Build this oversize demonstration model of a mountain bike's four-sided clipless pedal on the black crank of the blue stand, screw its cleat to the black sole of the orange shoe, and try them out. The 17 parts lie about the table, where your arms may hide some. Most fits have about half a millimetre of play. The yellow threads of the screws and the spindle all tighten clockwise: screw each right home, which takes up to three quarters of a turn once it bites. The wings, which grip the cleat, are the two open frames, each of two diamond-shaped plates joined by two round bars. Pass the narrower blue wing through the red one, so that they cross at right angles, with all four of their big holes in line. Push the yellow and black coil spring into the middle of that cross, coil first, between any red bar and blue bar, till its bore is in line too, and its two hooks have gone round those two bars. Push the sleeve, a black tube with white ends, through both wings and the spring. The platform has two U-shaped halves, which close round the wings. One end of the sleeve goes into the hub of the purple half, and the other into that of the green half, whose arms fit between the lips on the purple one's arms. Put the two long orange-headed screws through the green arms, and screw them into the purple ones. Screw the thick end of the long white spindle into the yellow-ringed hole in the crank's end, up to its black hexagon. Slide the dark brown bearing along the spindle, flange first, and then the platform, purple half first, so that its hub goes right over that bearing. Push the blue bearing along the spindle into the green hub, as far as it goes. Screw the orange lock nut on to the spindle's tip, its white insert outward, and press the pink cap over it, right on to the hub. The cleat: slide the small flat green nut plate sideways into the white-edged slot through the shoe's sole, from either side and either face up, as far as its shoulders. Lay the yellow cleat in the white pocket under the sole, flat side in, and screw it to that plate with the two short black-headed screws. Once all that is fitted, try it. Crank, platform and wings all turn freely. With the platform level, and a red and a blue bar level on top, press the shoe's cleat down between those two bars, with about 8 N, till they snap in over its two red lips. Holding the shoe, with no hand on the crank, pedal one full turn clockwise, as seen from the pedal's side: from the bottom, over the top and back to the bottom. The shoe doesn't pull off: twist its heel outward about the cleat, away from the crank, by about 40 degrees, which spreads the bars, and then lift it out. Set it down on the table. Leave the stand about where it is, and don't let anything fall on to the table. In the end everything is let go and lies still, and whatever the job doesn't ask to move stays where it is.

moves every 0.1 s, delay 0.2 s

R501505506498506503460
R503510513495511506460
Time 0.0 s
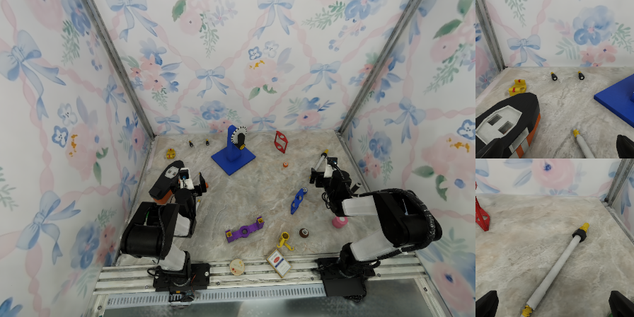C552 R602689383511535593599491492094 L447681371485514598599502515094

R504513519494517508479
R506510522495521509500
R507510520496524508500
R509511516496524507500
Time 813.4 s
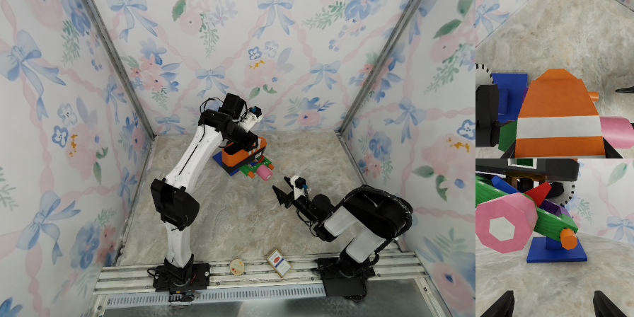C552 R544677359438500579579500562066 L514640381551577538567492426058

R500495500 L532438524526506481490
R500495500 L531438524526506481490
R500495500 L537443529526505482490
R500495500 L540452534524505483490
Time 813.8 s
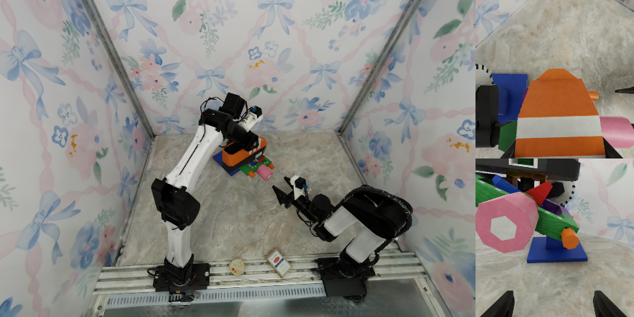C552 R544677359438500579579500562066 L515639382552577538567492426058

R500495500 L542465539522504485490
R500495500 L541478542520503487490
R500495500 L537489542518502489490
R500495500 L532495542517501491490
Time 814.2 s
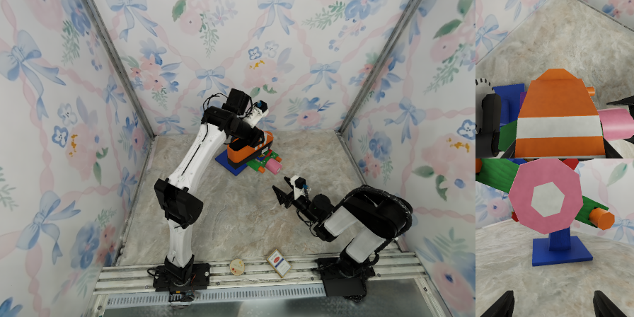C552 R544677359438500579579500562066 L521634383556572541564493424058

R500495500 L528499541516501492490
R500495500 L526500539517501493490
R500495499 L524500537517501493490
R500495499 L522500535518501493490
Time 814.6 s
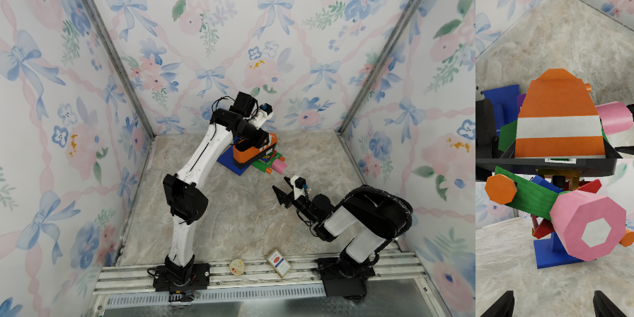C552 R544677359438500579579500562066 L525641386557573538563491423058

R500495500 L518502532517500493490
R501495500 L514505529517500494490
R501496500 L508505524515500496490
R500496499 L500504518513500498490
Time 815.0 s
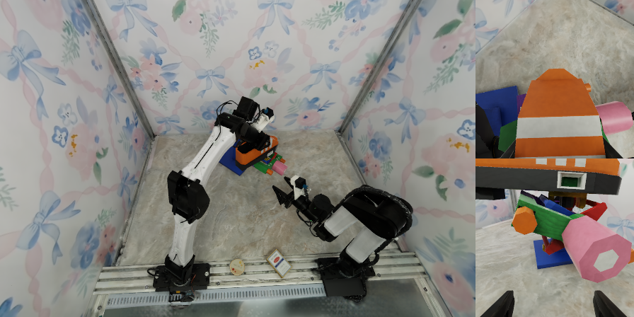C552 R544677359438500579579500562066 L528647389557573538563491423058

R500496500 L491504510510499500490
R500497500 L485507503508499502490
R500497500 L478508498506499503490
R500497500 L474512495504499504490
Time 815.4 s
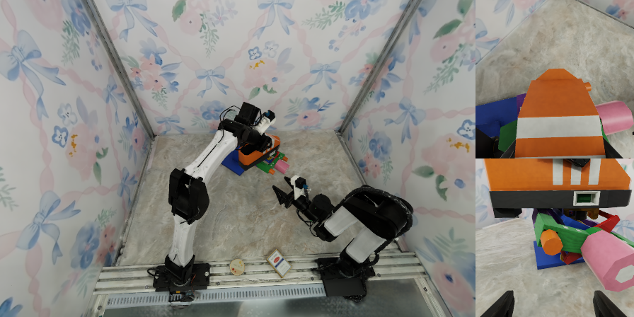C552 R544677359438500579579500562066 L530651392560569542562494422058

R500497500 L471513494502498505490
R500497500 L471515492500498506490
R500497500 L470517494499497507490
R500497500 L470518495499497507490
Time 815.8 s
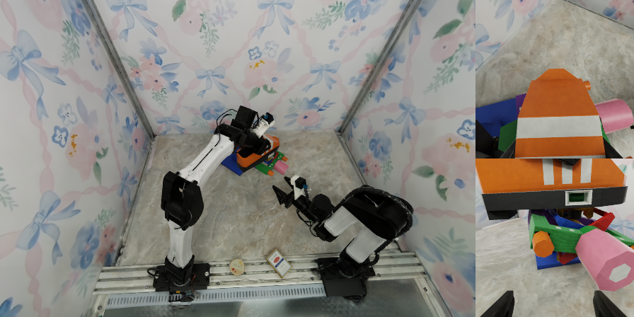C552 R544677359438499579579500562066 L528650389561566543560497420058

R500497500 L470519495498497507490
R500497500 L470520496498496508490
R500496500 L469521496497496508490
R500496500 L468522496497496508490
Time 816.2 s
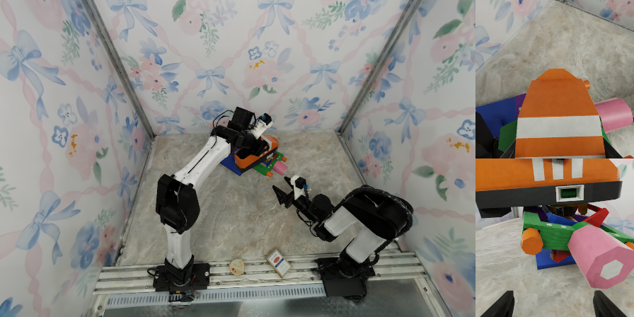C552 R544677359438499579579500562066 L527649387563565544559497420058

R500496500 L468523496497496509490
R500497500 L470524497497495509490
R500497500 L471525499497495510490
R500496500 L472526500496495510490
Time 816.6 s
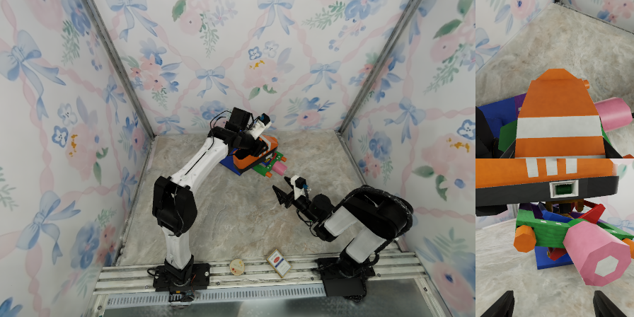C552 R544677359438499579579500562066 L525647385564564543558497419058

R500496500 L472526500496494510490
R500496500 L472526500496494510490
R500496500 L473525500496494509490
R500496500 L476523502496494509490
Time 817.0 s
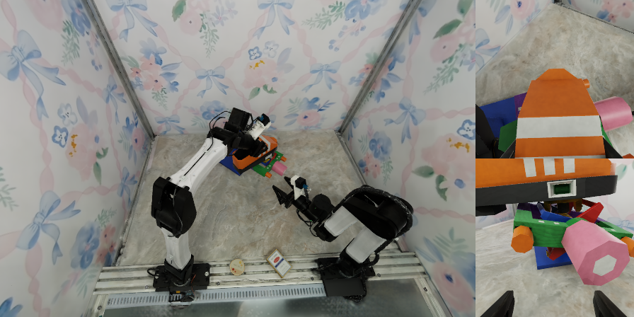C552 R544677359438499579579500562066 L525648385564563544558498419058

R500497500 L482521503496495508490
R500497500 L485520505495494507490
R500496500 L486519505495494506490
R500496500 L487519505496494506490
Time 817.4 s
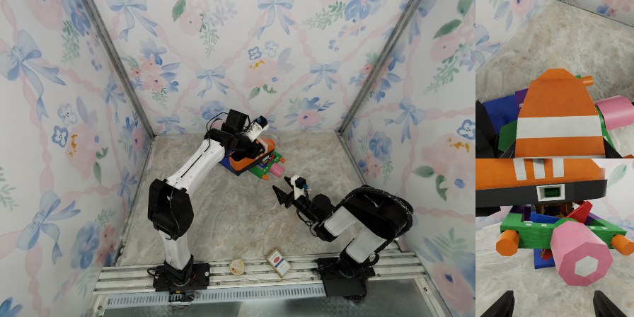C552 R544677359438499579579500562066 L522648383563564543557499418058

R500496500 L488517505496494505490
R500497500 L490515506497494505490
R500497500 L491513505497495504490
R500496500 L491512505497495504490
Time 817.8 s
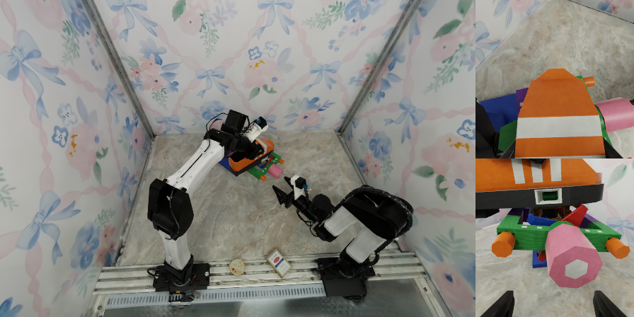C552 R544677359438499579579500562066 L522650383562566543557499418058

R500496500 L492511505498495504490
R500496500 L492511505498495504490
R500497500 L493511505498496504490
R500496500 L493510505498496503490
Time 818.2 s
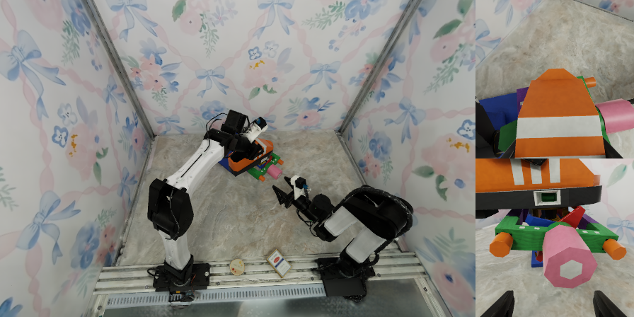C552 R544677359438499579579500562066 L521650383562566543558499418058

R500496500 L493510505498496503490
R500497500 L494510505498496503490
R500496500 L494510505498496503490
R500496500 L494509505498496503490
R500496500 L494509505498496503490
R500496500 L495509505498497503490
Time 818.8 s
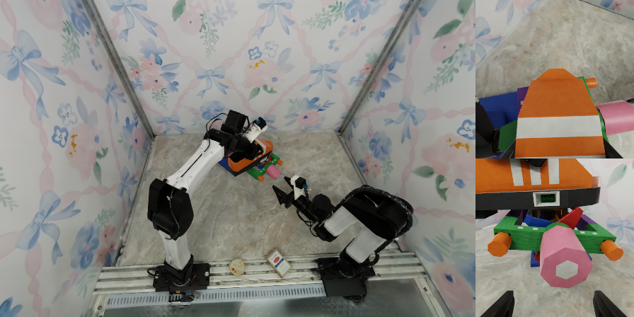C552 R544677359438499579579500562066 L521650383561567543558499419058

R500496500 L495509504498497502490
R500497500 L495509505499497502490
R500497500 L495509505499497502490
R500497500 L495509505498497502490
R500496500 L495508504498497502490
R500496500 L495508504498497502490
R501496500 L495508504498497502490
R500497500 L495508504498497502490
R500497500 L500508505498492503490
R500496500 L506507506498488503490
R500496500 L510507507499484503490
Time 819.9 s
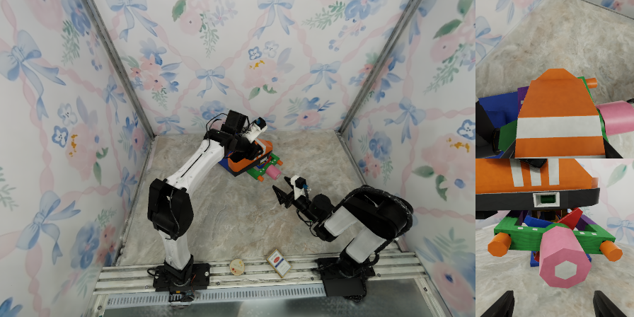C552 R544677359438499579579500562066 L521651383561567543559499419058

R500497500 L513506509499482503490
R500496500 L515506511499485503490
R500496500 L519505512500490501490
R500496500 L518507514500496501490
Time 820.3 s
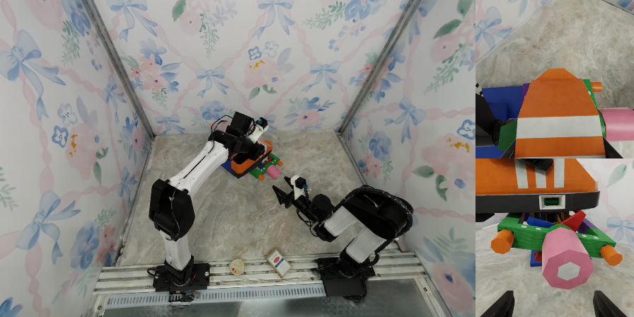C552 R544677359438499579579500562066 L522651384552569549569499428058

R500497500 L517507514501501500490
R500497500 L516506513501503500490
R500496500 L516506512502503499490
R500496500 L517505512502503499490
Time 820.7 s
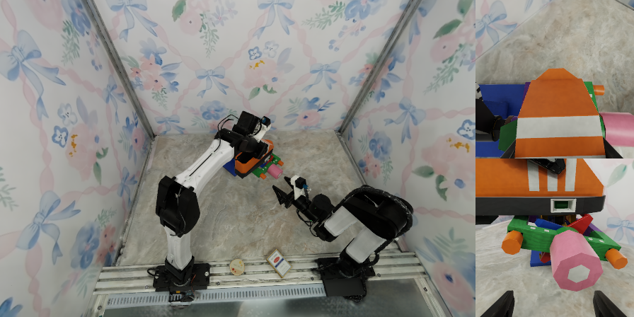C552 R544677359438499579579500562066 L524653386549571551573499431058

R500497500 L518504513502503499490
R500496500 L519504513502503499490
R500496500 L518504511503503499490
R500496500 L516503509503503499490
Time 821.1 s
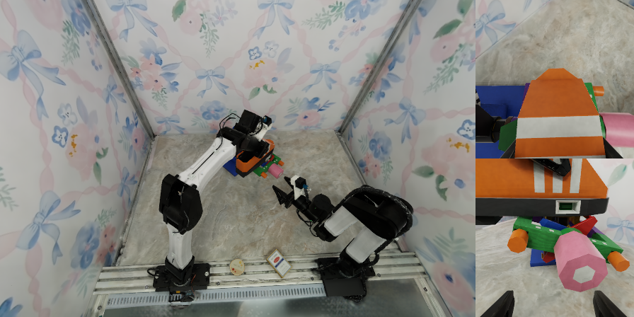C552 R544677359438500579579500562066 L526653387548572550572499431058

R500496500 L515503509503503499490
R500496500 L514503509503503499490
R500496500 L514503508504503499490
R500496500 L514503508504503499490
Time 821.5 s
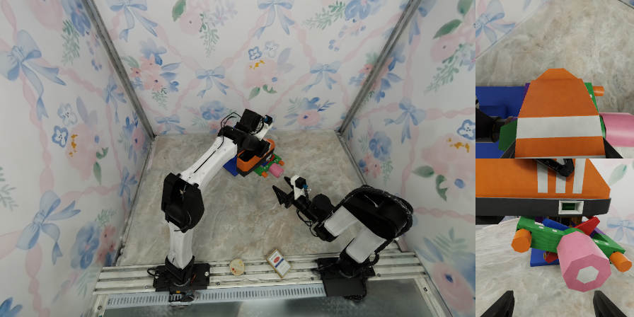C552 R544677359438500579579500562066 L526653388548572549572499431058

R500496500 L514503508503503498490
R500496500 L512502506503502499490
R500496500 L509502503502502499490
R500496500 L506501501
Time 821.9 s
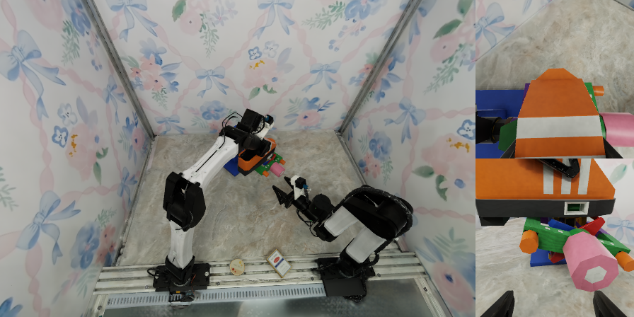C552 R544677359438500579579500562066 L528654390549571550572499431058

R500496500 L504502500
R500496500 L504501500
R500496500 L503501499
R500497499 L503501499
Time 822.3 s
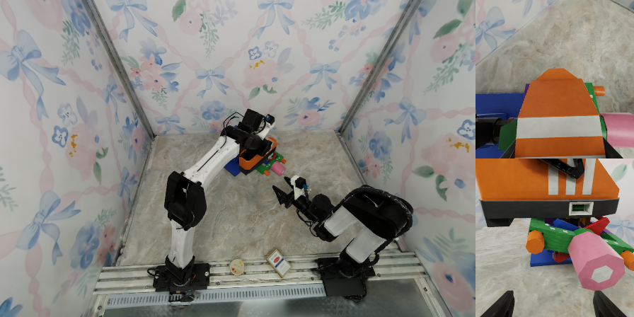C552 R544677359438500579579500562066 L529654390549571551572500430058

R500497500 L503502499
R500496500 L503502499
R501496500 L502502499
R500496500 L502501498
R500497499 L501502498
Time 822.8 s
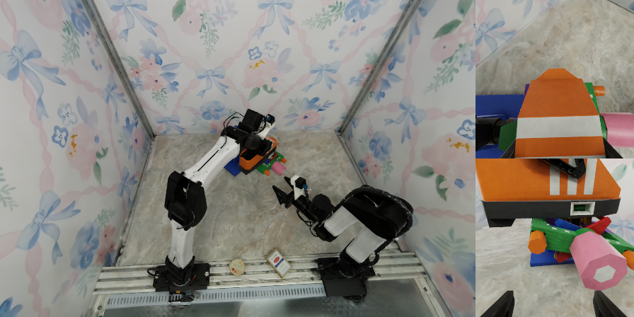C552 R544677359438500579579500562066 L529654391550570551572500430058

R500497500 L501501498
R500496500 L501501498
R501496500 L501501498
R500496500 L501501498
R500497499 L497499495500501499490
R500497500 L493497492500502499490
R500497500 L488494487501502499490
R501496500 L484492483500502499490
R500496500 L480488480500502498490
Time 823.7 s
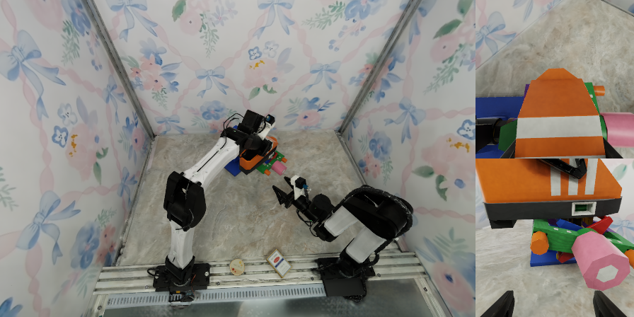C552 R544677359438500579579500562066 L529654391551569552571501430058

R500496500 L479485479
R500496500 L479480478501501498490
R500496500 L478476478501501497490
R500496500 L478471477502501497490
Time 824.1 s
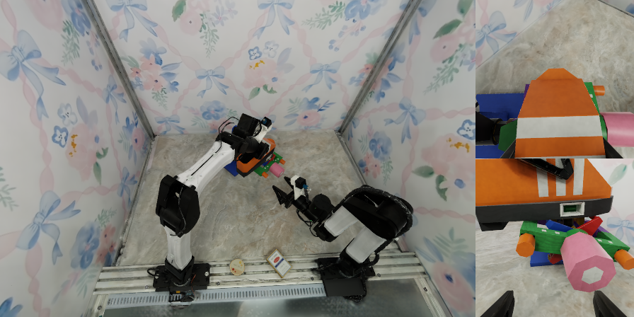C552 R544677359438500579579500562066 L526654387552567553571501430058

R500496500 L477467477502501496490
R500497500 L478464477503501495490
R500497499 L478461478503500495490
R500496500 L480458479504500494490
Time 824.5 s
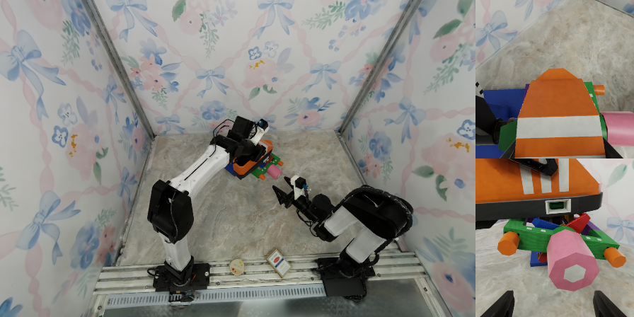C552 R544677359438500579579500562066 L522652384553566554570501429058

R500496500 L480455479504500494490
R500496500 L481451480505500493490
R500497500 L482448480505500492490
R500497500 L483445481506500492490
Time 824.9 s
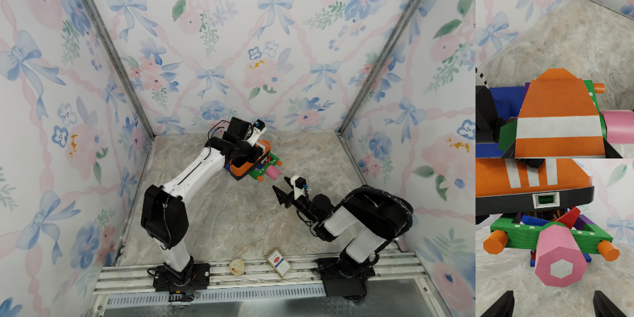C552 R544677359438500579579500562066 L520650381554565554570501429058

R500496500 L484441482507500491490
R500496500 L486438484508500491490
R500496500 L488435485509500490490
R500497500 L490431486510500490490
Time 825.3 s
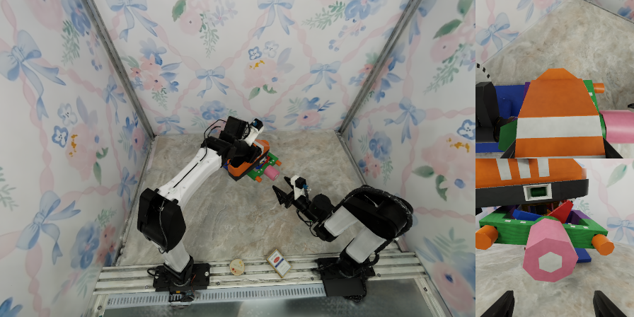C552 R544677359438500579579500562066 L518648380555565554570500429058

R500497500 L492426487511500489490
R500496500 L492427488511500489490
R500496500 L493429488511500489490
R500497500 L494432488511500489490
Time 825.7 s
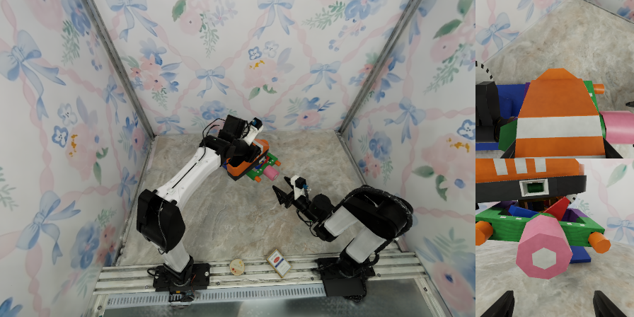C552 R544677359438500579579500562066 L517647379554565553570500429058

R500496500 L494433489511500489490
R500497500 L495433489511500489490
R500497500 L495433489512500488490
R500496500 L496436489512501489490
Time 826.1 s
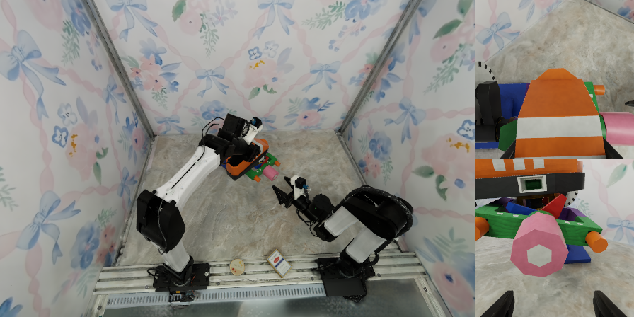C552 R544677359438500579579500562066 L516646379554565553571499429058

R500496500 L497443490512501490490
R500496500 L499451492510502491490
R500496500 L502460495509502492490
R500496500 L504471498508502493490
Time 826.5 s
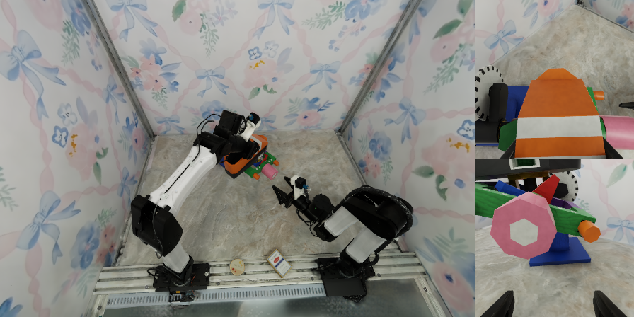C552 R544677359438500579579500562066 L514638377555562556572499430058

R501496500 L505480500506502495490
R500496500 L506486501505502496490
R500496500 L506488501504502496490
R500496500 L506489501504502496490
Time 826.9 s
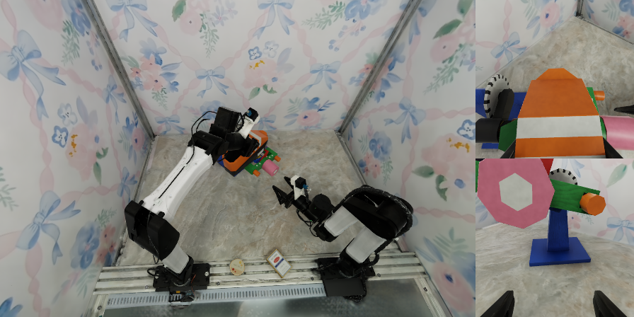C552 R544677359438500579579500562066 L514633376556559558572500430058

R500496500 L506489501504502496490
R500497500 L506490501503501497490
R500497500 L505493501503501497490
R500496500 L505495502502501498490
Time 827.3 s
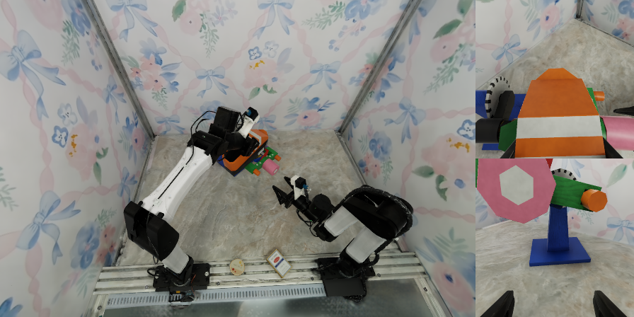C552 R544677359438500579579500562066 L514631376557557559572500430058

R500496500 L505496501502502498490
R500497500 L505497501
R500497500 L505497501
R500496500 L504498501
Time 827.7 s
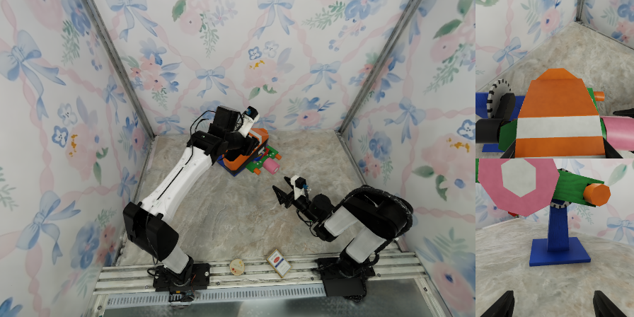C552 R544677359438500579579500562066 L514631377558556559572500430058

R500496500 L504498501
R500497500 L504498501
R500497500 L504498501
R500496499 L504497501
R500496500 L504497502
R501497500 L503498502
R501497500 L503497502
R500496500 L502498503
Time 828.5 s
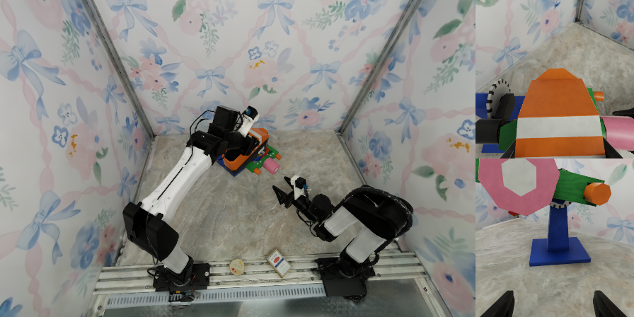C552 R544677359438500579579500562066 L514630377558556559572499430058

R500497500 L502498503
R500496500 L505489501503502498490
R500496500 L507480499504503497490
R500496500 L510475501504503496490
R500497500 L511472503505502496490
R500496500 L513476506503502497490
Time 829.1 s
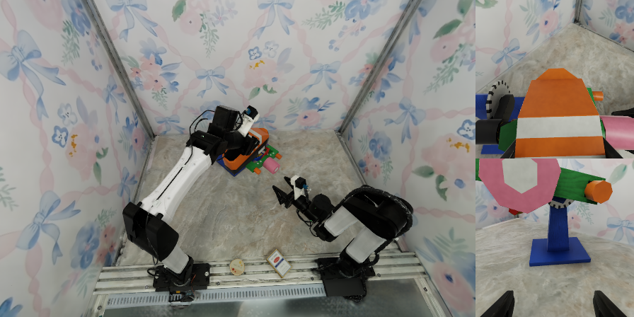C552 R544677359438500579579500562066 L514629377559555559571500429058

R500496500 L514481507502501498490
R500496500 L515483508
R500496500 L516483509502501498490
R500497499 L517485510502500497490
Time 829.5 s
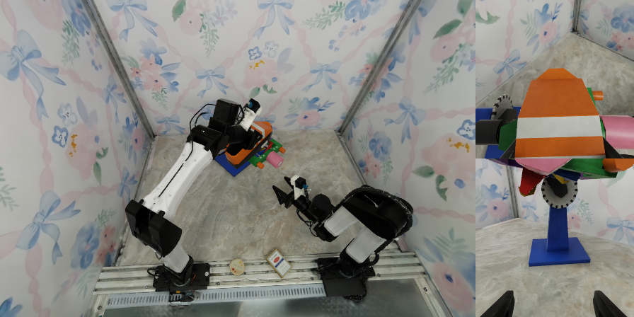C552 R544677359438500579579500562066 L516624379561552560570500428058

R500497500 L518486511503500497490
R500496500 L519489513503500497490
R500496500 L521490514502500497490
R500496499 L522493515502500497490
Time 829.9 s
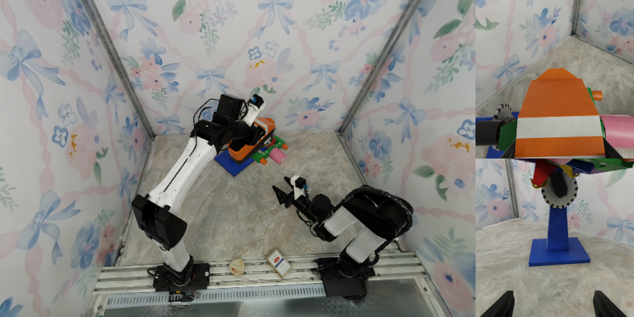C552 R544677359438500579579500562066 L519622381562552559569500428058

R500496500 L523495516
R500496500 L523497516
R500496500 L523499516501499499490
R500497499 L522501515
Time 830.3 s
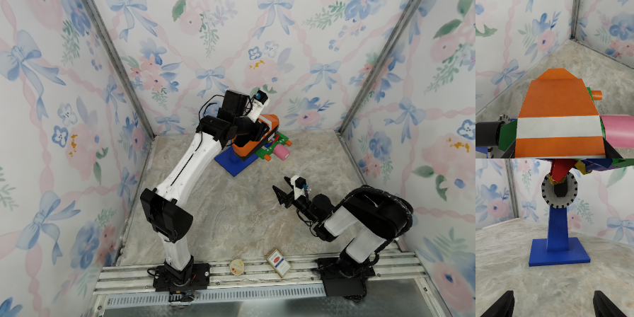C552 R544677359438500579579500562066 L523621385563551559569500427058

R500497500 L520502513
R501496500 L518503511
R500496500 L514501509
R500497500 L514502509
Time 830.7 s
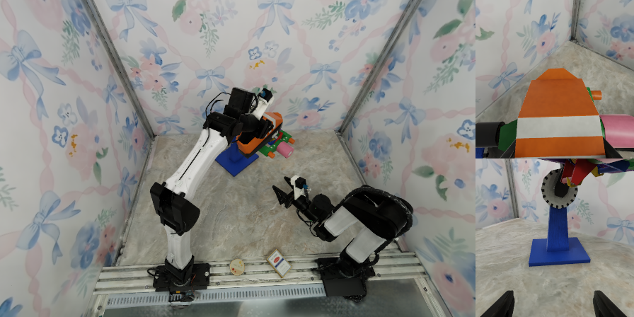C552 R544677359438500579579500562066 L527622389563551559568500427058

R500497500 L515503509501498500490
R500496500 L516504510
R500496500 L516505510
R500497500 L514504509
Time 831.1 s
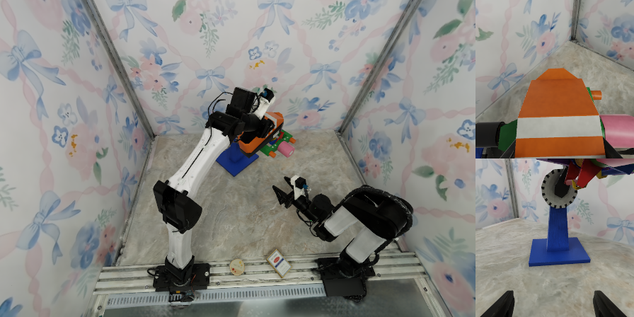C552 R544677359438500579579500562066 L528622390562552559569500427058

R500496500 L512503507
R500496500 L511502506
R500497500 L511502506
R500497500 L511502506
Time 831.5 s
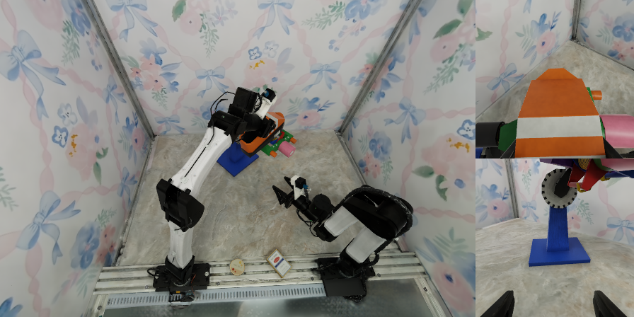C552 R544677359438500579579500562066 L530623391562552559569500427058

R500496500 L511502506
R500496500 L510501505
R500496500 L507500504
R500497500 L505498503
R500497500 L502496503
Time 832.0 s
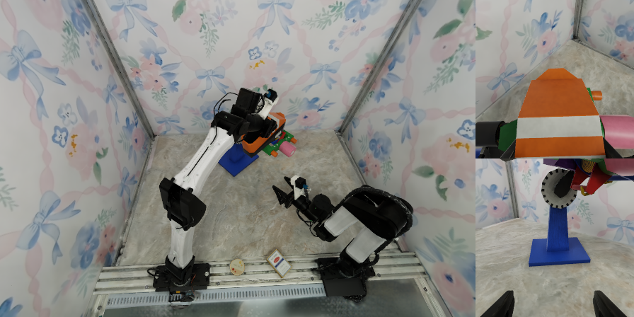C552 R544677359438500579579500562066 L531624392561553559570501428058

R500496500 L502496503
R500496500 L502496502
R500496500 L502495502
R500497500 L501496502
R500496500 L501495502
R500496500 L501495502
R500496500 L501496502
R500497500 L501495502
R500496500 L505501504501501499490
R500496500 L508506505500502499490
R500496500 L510511508
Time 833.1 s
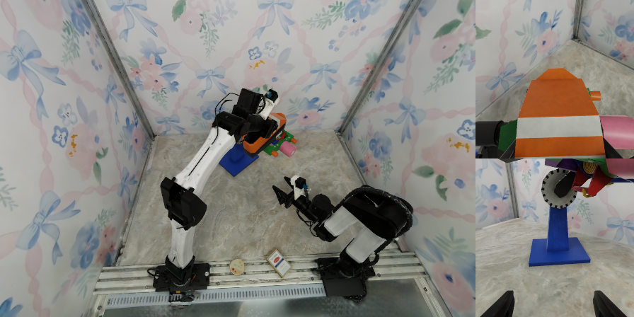C552 R544677359438500579579500562066 L532625392561553559570500428058

R500497500 L511515510499502500490
R500497500 L511517509499502501490
R500497500 L510519508498501502490
R500496500 L508519506498501502490
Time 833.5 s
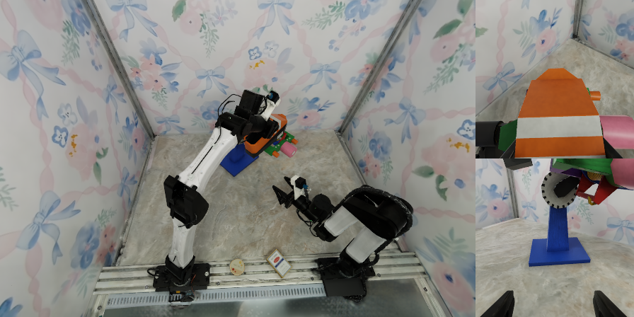C552 R544677359438500579579500562066 L534628394561553559569500428058

R500496500 L506518505498501502490
R500497500 L504518503498501503490
R500496500 L503519502498501503490
R501496500 L502522501498501504490
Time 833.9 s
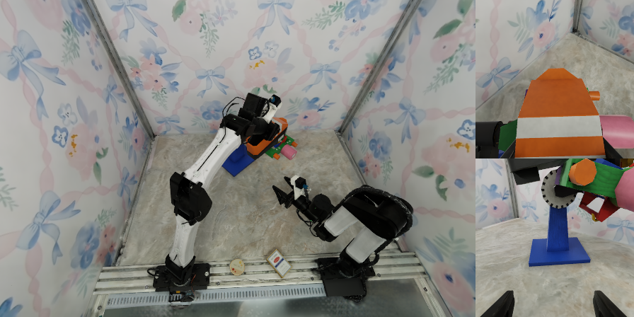C552 R544677359438500579579500562066 L536634396560556557569499428058

R500496500 L501526500497501505490
R500496500 L500530499496501505490
R500496500 L498533498496501506490
R500496500 L494534497496500507490
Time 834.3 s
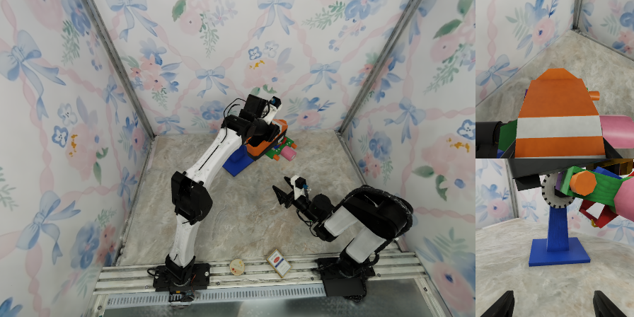C552 R544677359438500579579500562066 L536636396560557556569499428058

R500496500 L491533495496500507490
R500496500 L489527493496500507490
R500497500 L487520492498500506490
R500497500 L485513490499500505490
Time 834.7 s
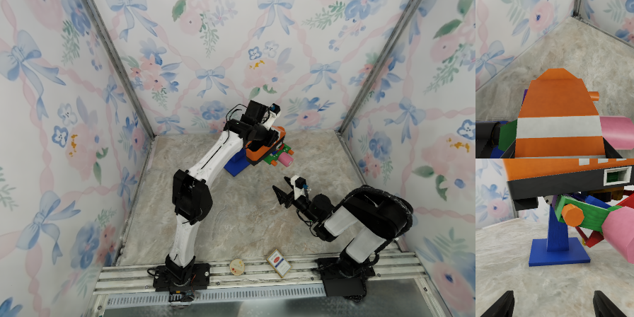C552 R544677359438500579579500562066 L536646396557563553569497428058

R500496500 L483512488499500505490
R500497499 L480513487498500506490
R500497500 L478514486497500507490
R500496500 L477514485497500507490
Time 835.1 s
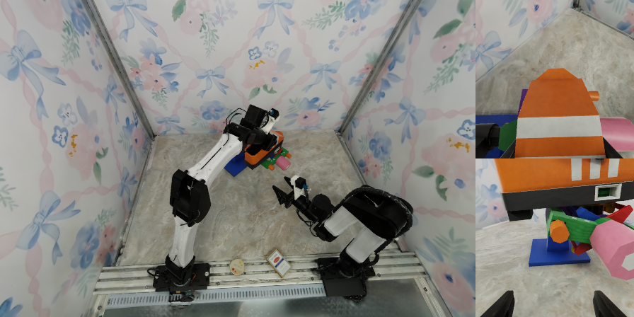C552 R544677359438500579579500562066 L535649394557564552569497428058

R501496500 L476514485497500507490
R500497499 L476514486497500507490
R500496500 L476513487496500507490
R500496500 L476512487497500506490
